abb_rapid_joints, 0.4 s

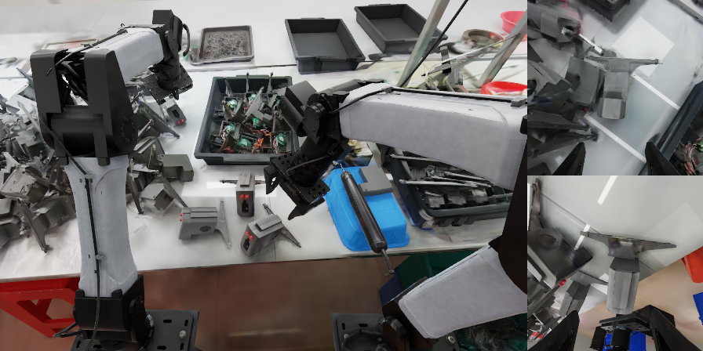R joints 31 88 63 -56 -20 81, 222 -32 118, -6 37 -93, -76 -62 -20, 67. L joints -1 131 117 -46 -18 -38, 566 272 133, 49 30 -82, 64 -76 11, 56. Camera -73 -6 569, 63 2 -78, 2 -100 -1
T_ROB_R: MoveAbsJ [30.7,87.9,62.8,-56.4,-20.0,80.5], vmax, fine, tool0;
T_ROB_R: g_MoveTo 66.6;
T_ROB_L: MoveAbsJ [-0.9,130.7,116.9,-45.7,-17.8,-38.3], vmax, fine, tool0;
T_ROB_L: g_MoveTo 55.8;

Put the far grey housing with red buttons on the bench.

T_ROB_R: MoveAbsJ [30.4,87.4,74.9,-73.5,-6.1,68.5], vmax, fine, tool0;
T_ROB_R: g_MoveTo 67.0;
T_ROB_L: MoveAbsJ [0.4,134.1,116.6,-41.7,-17.0,-36.9], vmax, fine, tool0;
T_ROB_L: g_MoveTo 55.1;
